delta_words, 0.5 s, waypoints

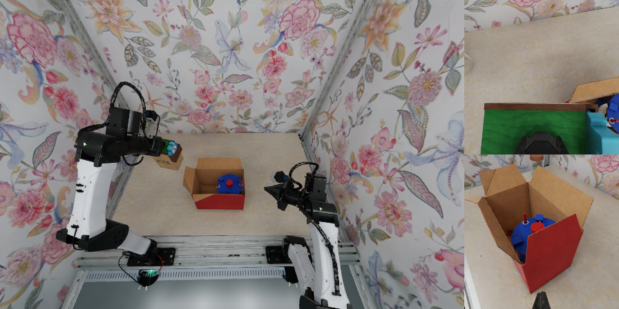R 141 620 316, -76 41 50, 55 1 83, 0. L -272 478 431, 16 72 67, 98 -1 -22, 22. Camera 881, 0 78 63, 100 0 0

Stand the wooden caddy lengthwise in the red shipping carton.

R right 0 tipaway 0 L right 146 down 11 near 30 tipnear 1 cw 11 tipright 3 close 22
